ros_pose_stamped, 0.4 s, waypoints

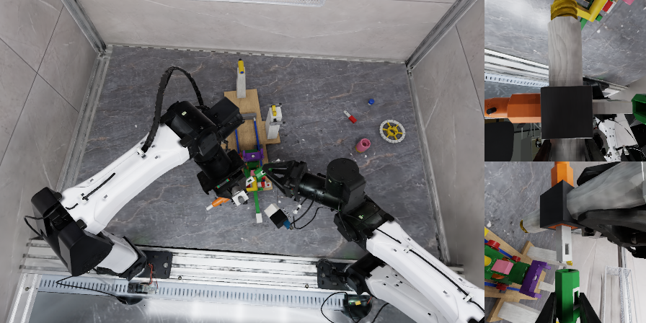R 233 -42 196, 39 87 -31, 12 29 95, 22. L 171 30 207, -36 -46 -81, 59 -79 18, 26. Camera 23 20 829, 34 1 -94, 6 -100 1
right_pose: {position: {x: 0.2328, y: -0.0416, z: 0.1964}, orientation: {x: 0.167, y: 0.792, z: 0.574, w: 0.124}}
right_gripper: {position: 0.0218}
left_pose: {position: {x: 0.1714, y: 0.0298, z: 0.2067}, orientation: {x: 0.910, y: 0.275, z: -0.254, w: 0.178}}
left_gripper: {position: 0.0257}

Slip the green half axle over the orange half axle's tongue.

right_pose: {position: {x: 0.2292, y: -0.0369, z: 0.1934}, orientation: {x: 0.157, y: 0.798, z: 0.568, w: 0.123}}
right_gripper: {position: 0.0080}
left_pose: {position: {x: 0.1715, y: 0.0299, z: 0.2066}, orientation: {x: 0.910, y: 0.275, z: -0.254, w: 0.178}}
left_gripper: {position: 0.0117}
